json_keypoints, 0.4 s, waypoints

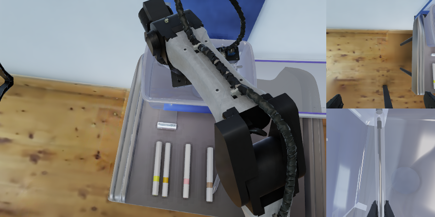R 449 -63 67, 29 -32 -90, -95 -18 -24, 9. L 274 273 316, 46 -2 -89, -1 -100 2, 93. Camera 102 -16 704, 36 3 -93, 8 -100 0
{"right": {"points": [414.8, -24.6, 175.1, 463.1, -60.8, 70.3, 435.2, -66.0, 63.4]}, "left": {"points": [218.8, 275.1, 422.6, 273.7, 216.2, 317.1, 274.8, 329.4, 315.3]}}

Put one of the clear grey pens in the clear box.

{"right": {"points": [416.9, -21.1, 135.2, 460.7, -61.7, 30.7, 441.6, -65.4, 26.0]}, "left": {"points": [218.8, 275.1, 422.6, 273.7, 216.3, 317.2, 274.8, 329.4, 315.4]}}
